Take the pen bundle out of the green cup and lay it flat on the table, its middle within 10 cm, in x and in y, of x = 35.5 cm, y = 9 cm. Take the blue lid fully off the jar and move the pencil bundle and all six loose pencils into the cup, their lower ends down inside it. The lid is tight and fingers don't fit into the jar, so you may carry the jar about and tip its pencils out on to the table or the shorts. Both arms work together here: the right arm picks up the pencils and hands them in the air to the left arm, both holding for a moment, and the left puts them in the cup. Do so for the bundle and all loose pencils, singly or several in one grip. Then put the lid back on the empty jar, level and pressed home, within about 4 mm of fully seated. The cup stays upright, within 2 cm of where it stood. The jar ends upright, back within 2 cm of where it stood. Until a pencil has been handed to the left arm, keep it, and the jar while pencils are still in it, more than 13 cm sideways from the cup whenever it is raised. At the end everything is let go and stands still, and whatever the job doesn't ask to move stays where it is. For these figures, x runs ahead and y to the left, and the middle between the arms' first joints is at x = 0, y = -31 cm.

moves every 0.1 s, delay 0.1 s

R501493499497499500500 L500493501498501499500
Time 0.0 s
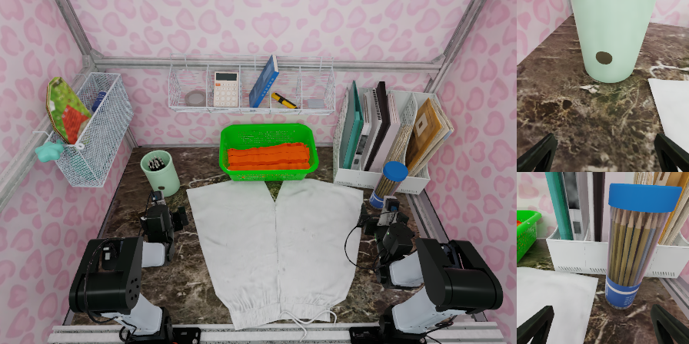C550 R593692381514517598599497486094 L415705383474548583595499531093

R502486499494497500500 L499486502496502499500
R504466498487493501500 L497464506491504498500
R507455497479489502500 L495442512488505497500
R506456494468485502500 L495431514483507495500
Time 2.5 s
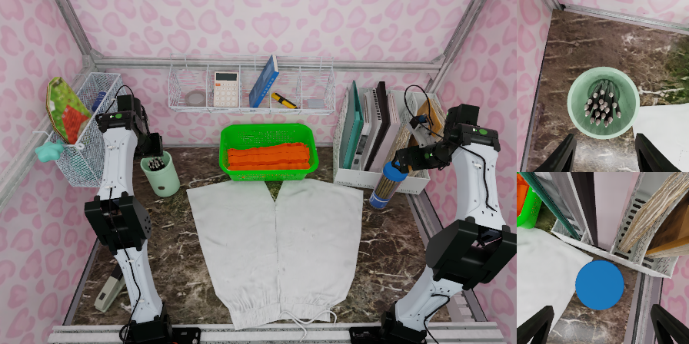C550 R607656396489584553598500520094 L408665413492589544598499519057

R498503497 L498502499
R498503497 L498502499
R498503497 L498501499
R499503497
R499503497
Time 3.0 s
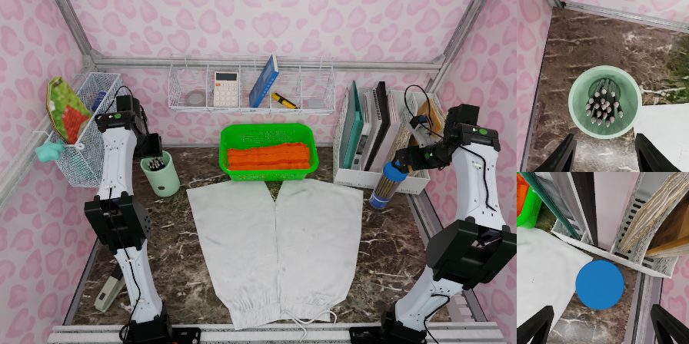C550 R607656396489584553598500520094 L407666413492590543598499520057

R498503497
R498503497
R498503498
R498503497
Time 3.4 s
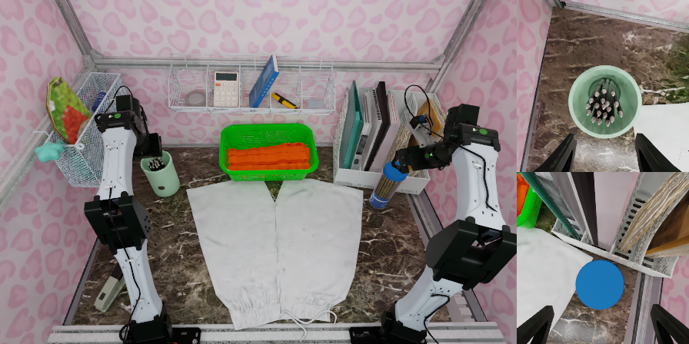C550 R607656396489584553598500520094 L407666413493590543598498520057

R498503497
R498503497
R498503497
R498503497
R499503498
R499502499
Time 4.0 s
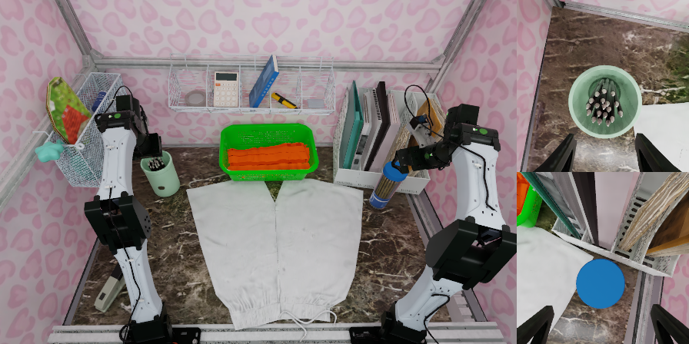C550 R607656395489585552598501520094 L407666413493590543598499519057

hold
hold
hold
hold
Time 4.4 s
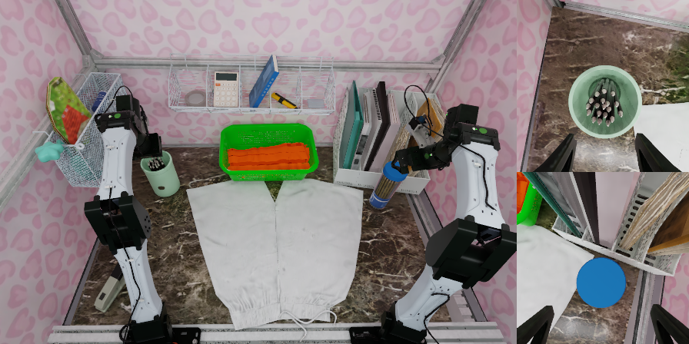C550 R607657395489585551598501520094 L407666413493590543598499519057

R499506503 L499508504497499500500
R498511506499499500500 L498516508495497499500
R498519510498500499500 L497529511491495498500
R497527514497500499500 L496539509487493498500
R496529513 L498538503488493498500
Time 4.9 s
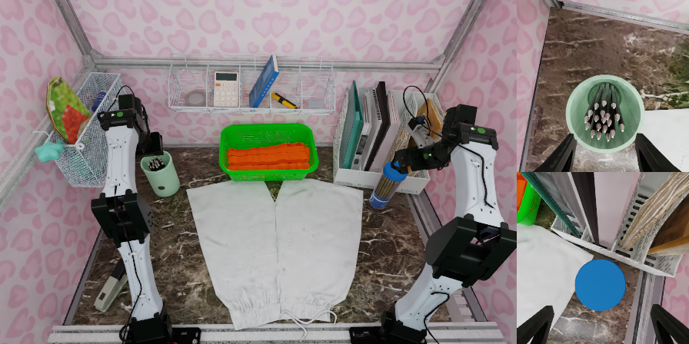C550 R606660397489586550598501521094 L406671419493591540598498521057

R498527511 L500534494490494498500
R500522507 L502527486492496499500
R501518506 L501515492498497501500
R500515505 L499498500505497502500
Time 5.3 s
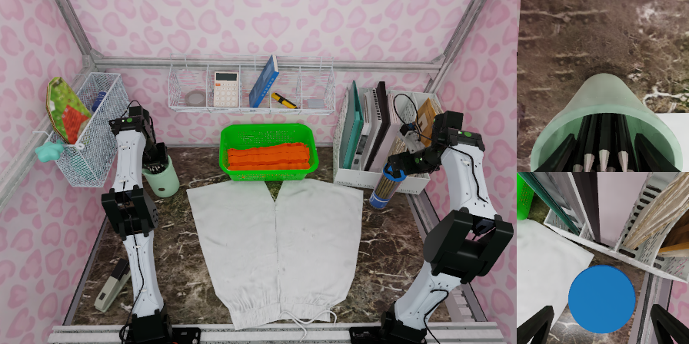C550 R606668398488587547598502521094 L406685417494596529597498524056

R500511504 L500501501504498502500
R499505503 L501502499502498501500
R499500503 L501501496
R499497502 L502501493498498500460
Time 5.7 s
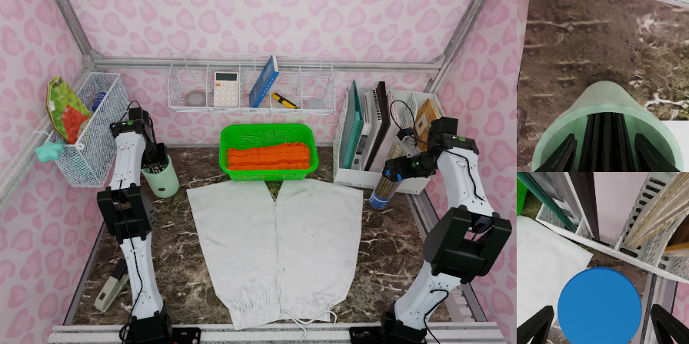C550 R606672399488588547598502521094 L405685420493594534597499524056

R498496501 L503501491497498500460
R498497500 L503501492497498500460
R498497500 L502501492498498500460
R498497499 L502501492498498500460
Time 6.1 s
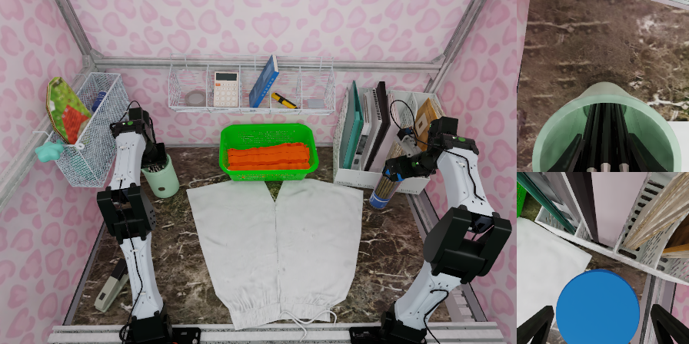C550 R606672400489587548598501521094 L405685419493594534597499524043

R498497499501501500460 L503501492497498500490
R498497499501501500460 L503501492497498500490
R498497499501501500460 L503501492497498500490
R499498499501501499460 L503501492497498500490
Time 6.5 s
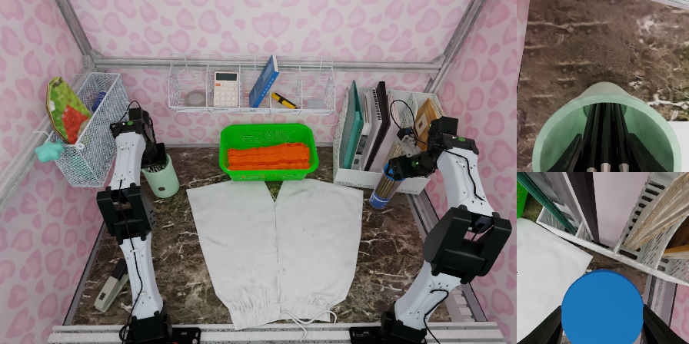C550 R606672400488587548598502521070 L405685419493594534597499524043

R499497499501501499460 L503501492497498500490
R499498499501501499460 L503501492497498500490
R499498499 L503491491498498500490
R499497499 L502482490
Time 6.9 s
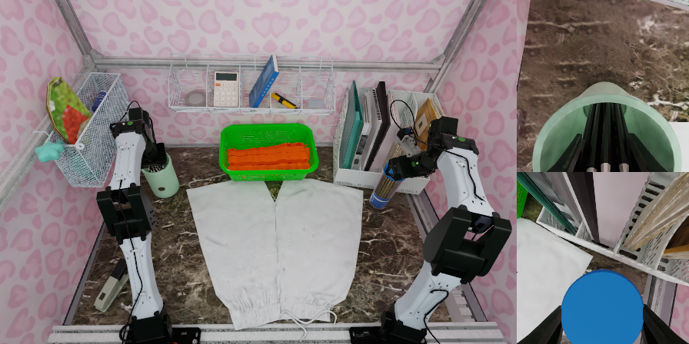C550 R606672400488587548598502521070 L405685419493594534597498526043

R499498499 L501463486502499501490
R499497499 L500445485506500502490
R499493499 L500434486511500502490
R499488499 L500418484515500503490
